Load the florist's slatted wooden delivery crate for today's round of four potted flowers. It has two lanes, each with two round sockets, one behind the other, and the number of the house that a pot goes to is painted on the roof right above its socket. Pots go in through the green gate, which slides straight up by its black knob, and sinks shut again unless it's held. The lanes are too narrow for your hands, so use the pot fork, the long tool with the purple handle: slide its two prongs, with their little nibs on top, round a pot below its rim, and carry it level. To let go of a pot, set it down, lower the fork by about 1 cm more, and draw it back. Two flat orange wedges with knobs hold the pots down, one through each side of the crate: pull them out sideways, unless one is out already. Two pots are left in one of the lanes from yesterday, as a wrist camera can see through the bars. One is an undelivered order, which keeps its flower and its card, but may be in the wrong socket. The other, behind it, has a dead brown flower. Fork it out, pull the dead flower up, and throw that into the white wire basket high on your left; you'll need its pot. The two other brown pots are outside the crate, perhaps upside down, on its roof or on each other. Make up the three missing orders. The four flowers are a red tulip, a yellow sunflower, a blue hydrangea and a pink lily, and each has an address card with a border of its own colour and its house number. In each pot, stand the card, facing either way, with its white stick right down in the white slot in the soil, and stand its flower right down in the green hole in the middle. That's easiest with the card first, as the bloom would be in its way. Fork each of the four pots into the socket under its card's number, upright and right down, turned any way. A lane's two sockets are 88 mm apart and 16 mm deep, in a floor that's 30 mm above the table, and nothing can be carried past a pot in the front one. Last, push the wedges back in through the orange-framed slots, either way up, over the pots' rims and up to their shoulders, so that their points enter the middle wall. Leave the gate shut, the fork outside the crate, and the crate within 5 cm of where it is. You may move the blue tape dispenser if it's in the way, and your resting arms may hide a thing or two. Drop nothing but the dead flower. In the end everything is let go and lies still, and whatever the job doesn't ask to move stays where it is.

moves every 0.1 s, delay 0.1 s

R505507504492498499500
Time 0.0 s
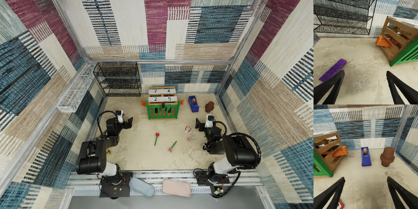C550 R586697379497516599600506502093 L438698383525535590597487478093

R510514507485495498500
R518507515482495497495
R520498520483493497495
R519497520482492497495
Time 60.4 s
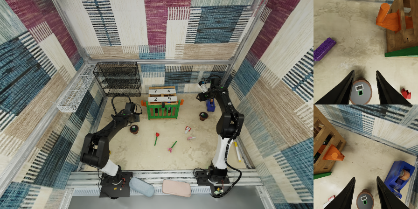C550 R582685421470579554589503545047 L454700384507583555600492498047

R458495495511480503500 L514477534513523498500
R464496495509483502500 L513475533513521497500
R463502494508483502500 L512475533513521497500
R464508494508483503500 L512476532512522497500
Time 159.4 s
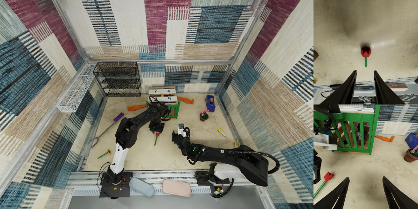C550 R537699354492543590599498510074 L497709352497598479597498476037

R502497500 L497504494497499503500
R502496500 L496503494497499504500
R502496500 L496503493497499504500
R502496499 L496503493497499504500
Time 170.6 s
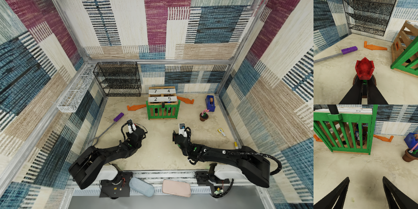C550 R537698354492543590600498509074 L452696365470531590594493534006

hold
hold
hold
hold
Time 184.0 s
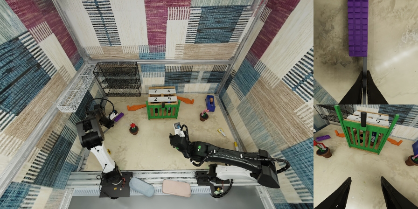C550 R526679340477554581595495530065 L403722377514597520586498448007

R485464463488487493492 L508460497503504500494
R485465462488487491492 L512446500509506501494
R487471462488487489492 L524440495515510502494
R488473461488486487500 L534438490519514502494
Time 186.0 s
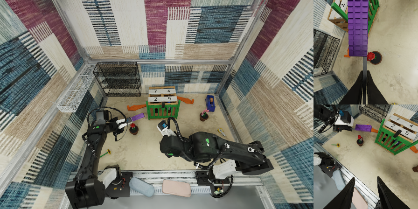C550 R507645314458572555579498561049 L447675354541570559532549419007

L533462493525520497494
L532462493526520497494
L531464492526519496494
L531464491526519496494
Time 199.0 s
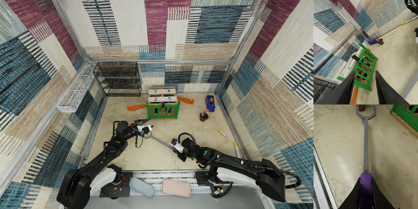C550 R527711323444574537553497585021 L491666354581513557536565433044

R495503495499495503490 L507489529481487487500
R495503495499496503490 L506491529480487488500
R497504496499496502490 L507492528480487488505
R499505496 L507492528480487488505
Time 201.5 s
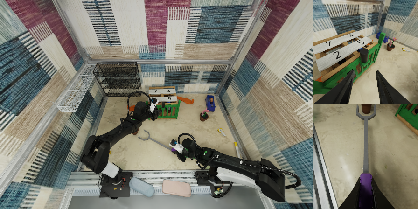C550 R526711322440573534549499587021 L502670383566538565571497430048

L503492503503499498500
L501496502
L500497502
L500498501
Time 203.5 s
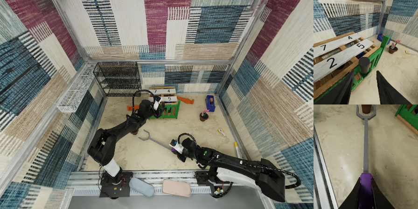C550 R526711322440573534549499587021 L508674390565537566572497431048

L506492508
L508492509
L508493509
L507493510
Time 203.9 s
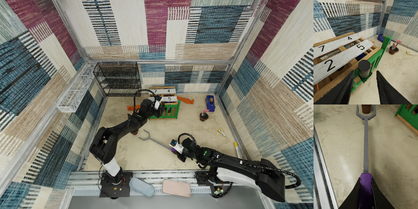C550 R526711322440573534549499587021 L510674391565537566572497431048

L505492508
L503490506
L502489504
L502489504
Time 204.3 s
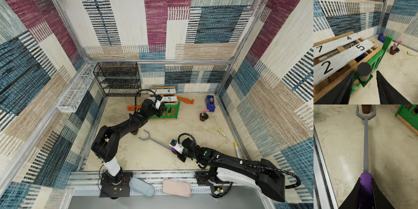C550 R526711322440573534549499587021 L511675392565538566572497431048

L502489504
L502489504
L502491503
L501495502
hold
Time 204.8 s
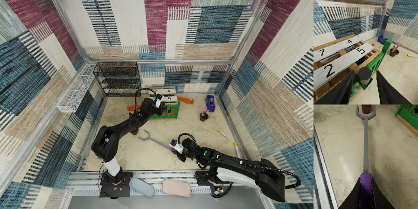C550 R526711322440573534549499587021 L511672393565535567572498431048

hold
hold
R497503501 L500501500500501501460
R494506502 L500501499500501501460
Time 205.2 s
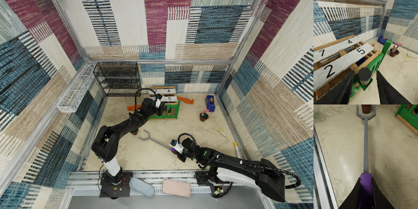C550 R526711322440573534549499587021 L511672394565535567572498431029

R492507503501500501490 L500501499500501501472
R491504505502500503490 L500501499499500500479
R488500506502500504490 L500501499499500500479
R486498508502500505490 L500501500499500500479
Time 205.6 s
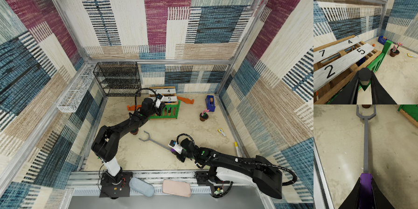C550 R525715323442574533549499587021 L511672394565535567572498431022

R486499508502500504490
R486498508502500504490
R485495509503501505490 L499498498498501501490
R483493510503501506490 L498495497496501502490
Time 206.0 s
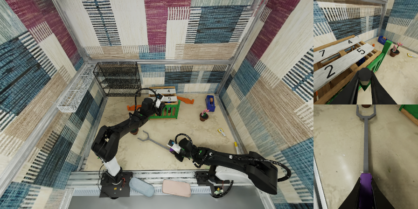C550 R523718324442574533549499587021 L511672394565535567572498431022

R483494509502500505490 L498482496496500502490
R483497508502500504490 L497469496496500501490
R481496510501500503490 L497456496497499500490
R478492512501500503490 L497445496
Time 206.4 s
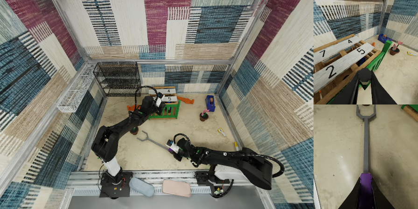C550 R521721325442575533549499587021 L511669394564541565572499430022

R478488512501500504490 L497447496500499497490
R478487512501500503490 L497445496501499496490
R477488512501500503490 L497444496501499496490
R478488512501500503490 L498448496501499496490
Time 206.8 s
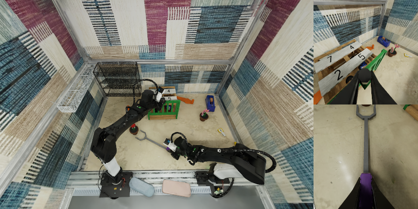C550 R517720328442575533549499587021 L511657394563543565572499430022

R478489512501500503490 L498446496502499496490
R479489511501500503490 L498448496502500495490
R479490511501500503490 L499448496503500495490
R483489509502500503490 L499459497503500495490
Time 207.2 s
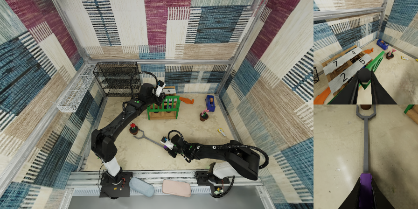C550 R512720331443575532549500587021 L511645394563542565572499431022

R483490508502500503490 L499463497503499495490
R483491508501500503490 L499464498504499494490
R482491509501500503490 L499463498504499494490
R483490509501500503490 L500464499505500494490
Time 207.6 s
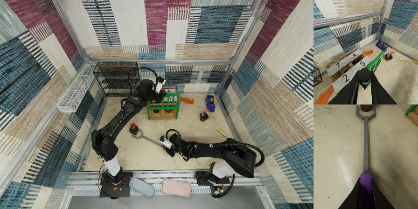C550 R510720332443576532548500588021 L511639394563542565572499431022

R485490508502500503490 L500465499505499494490
R487490507501500503490 L500468499505499494490
R486492507 L500472499505499494490
R485492508 L500474499505500494490
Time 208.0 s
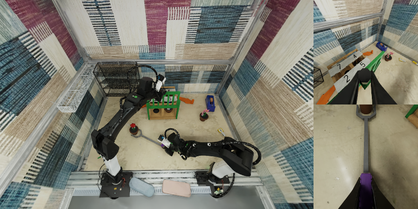C550 R508719333443575532548500588021 L511637394563542565572499431022

R484493509 L500475499505500494490
R484493508 L500475499505500494490
R486492507 L500476499505499494490
R489492506502500503490 L500477499505499494490
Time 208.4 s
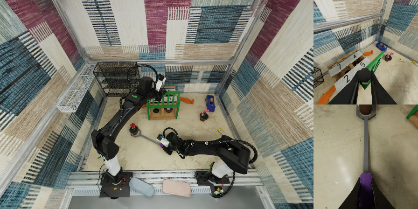C550 R506720334443576532548500588021 L511636394563542565572499431022

R490491505501500503490 L500478499505499494490
R490492505501500503490 L500479499505500494490
R491492504501500503490 L500479499505500494490
R491492504 L500480499505500494490
R492492504 L500481499504500495490
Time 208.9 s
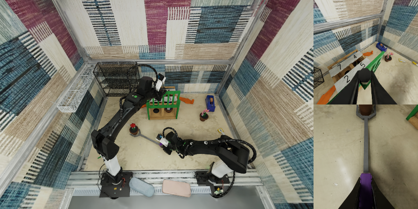C550 R505719335443575532548500587021 L511635394563541566572499431022

R494494502 L500484499504500495490
R497497501 L500488499502500496490
L500493499
hold
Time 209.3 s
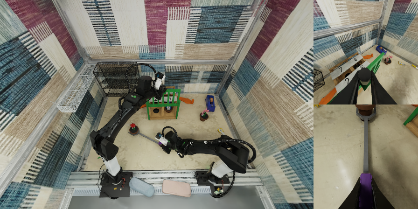C550 R504718336441574533549500587021 L511631394564536568573499431022

hold
L501504499
L501506499
L501507499
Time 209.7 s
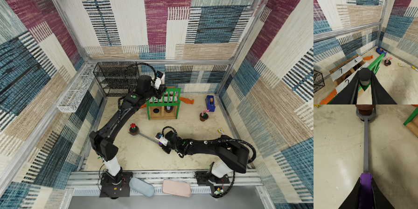C550 R504717336441574533548500587021 L511629394565534568573499431022

L501507499
L501507499
L501507499
L501506499
R501496496501500501490 L501506499
R503492494502501502490 L501506499
R507484496503505503490 L500506499
R512477500504510505490 L500506499
R512475498504516505490 L501506499
R512479492503521503490 L501506499
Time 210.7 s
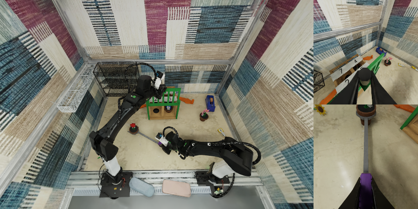C550 R504712334439570537553501585021 L511629394565534568573499431022

R512490486501524500490 L501506499
R516498484500527499490 L500506500
R518500489500530498490 L500506499
R519498492501532498490 L501505499
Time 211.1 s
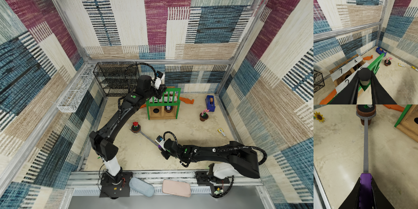C550 R504711325447571546566501575021 L511629394565534568573499431022

R515493496503532499490 L501505499
R511490499504532500490 L501505499
R508490503504532499490 L500505500
R510492504504532498490 L500505500
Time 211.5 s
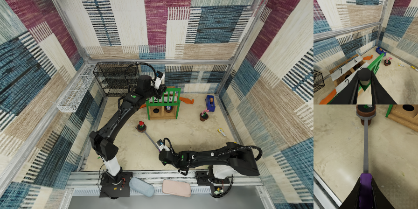C550 R503710320459573555582502558021 L511629394565534568572499431022

R510492507505532497490 L500505500
R511492507506531496490 L500505500
R511492512506531495490 L500505500
R512491516507531495490 L500505500
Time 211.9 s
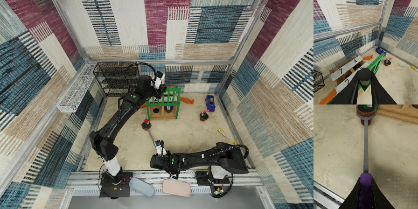C550 R499710318474575561594504535021 L511629394565535568572499431022

R513491519507527494490 L500505499
R515491518508523494490 L500505500
R516491517508518493490 L500505500
R517491516509514492490 L500505500
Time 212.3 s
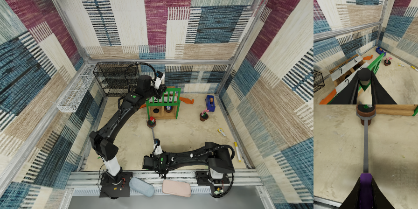C550 R496709320487576563599505514021 L511629394565535568572499431022

R515491515509511492490 L501504499
R514492514509509492490 L500504499
R511492514509508492490 L500504500
R513492514509506492490 L500504500
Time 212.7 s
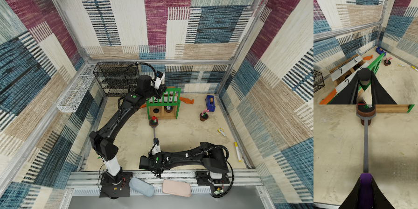C550 R494709320492577563600505506021 L511629394565535568572499431022

R515491514509505492490 L500504500
R518491513509503492490 L500504500
R518491513509503491490 L500504500
R517492513509502492490 L500504500
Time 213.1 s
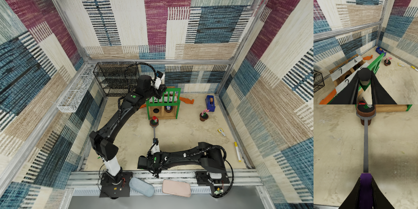C550 R494709320493577563600506504021 L511629394565535568572499431022

R517492513509502492490 L500504500
R515492512509502492490 L500504500
R513493510508502494490 L500504499
R509494507506501495490 L500504500
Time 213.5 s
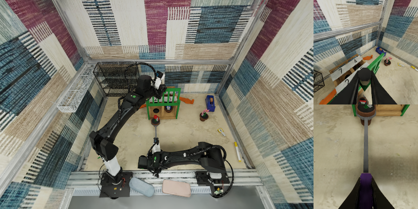C550 R497708322498574567600500502021 L511629394565535568572499431022

R504496505504500498490 L500504500
R502498503 L500503500
L500503500
L500503500
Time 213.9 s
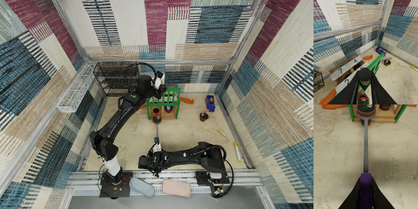C550 R498707324500572570600498502021 L511629394565535567572499431022

L500502500
L500502500
L500502500
L500502500
L500502500
